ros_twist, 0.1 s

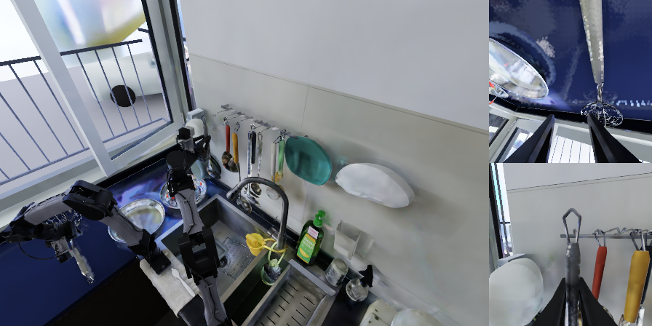R 342 177 514, 95 15 29, 15 -99 1, 18. L -198 490 134, 34 29 -90, -90 37 -22, 50. Camera -95 -428 984, 57 52 -63, 67 -74 -1

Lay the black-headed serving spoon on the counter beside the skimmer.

right_twist: {linear: {x: -0.146, y: -0.089, z: -0.015}, angular: {x: -0.03, y: 0.05, z: 1.03}}
right_gripper: {position: 0.000}
left_twist: {linear: {x: 0.084, y: 0.071, z: 0.098}, angular: {x: 0.32, y: 0.61, z: -0.94}}
left_gripper: {position: 0.050}
